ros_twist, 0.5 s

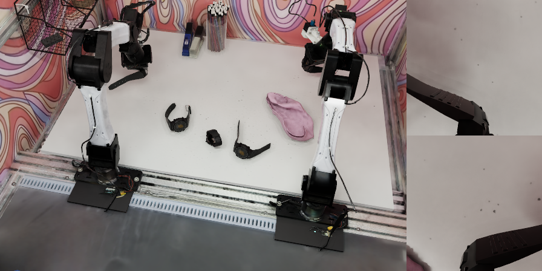R 527 -255 101, 24 35 -90, 53 -83 -18, 16. L 410 308 90, 41 -6 -91, 23 -96 16, 16. Camera -657 -123 1053, 63 13 -76, 20 -98 0

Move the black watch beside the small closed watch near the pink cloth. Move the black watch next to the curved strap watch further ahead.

right_twist: {linear: {x: 0.020, y: -0.025, z: -0.095}, angular: {x: -0.02, y: 0.00, z: -0.16}}
right_gripper: {position: 0.000}
left_twist: {linear: {x: 0.003, y: 0.008, z: -0.066}, angular: {x: 0.01, y: -0.01, z: 0.03}}
left_gripper: {position: 0.000}
